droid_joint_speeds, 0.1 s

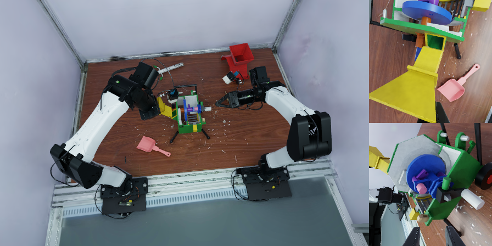R joints 5 81 54 -40 -61 -4, 273 -131 176, 11 89 -45, 46 -44 -77, 25. L joints -36 80 87 -78 2 43, 229 134 239, 24 -23 -94, -96 -21 -20, 3. Camera -199 45 936, 46 -2 -89, -9 -100 -2

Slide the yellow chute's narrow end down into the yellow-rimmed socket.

[0.00, 0.00, 0.00, 0.00, 0.00, 0.00, 0.71, -0.02, 0.00, -0.03, 0.03, -0.01, -0.02, 1.00]
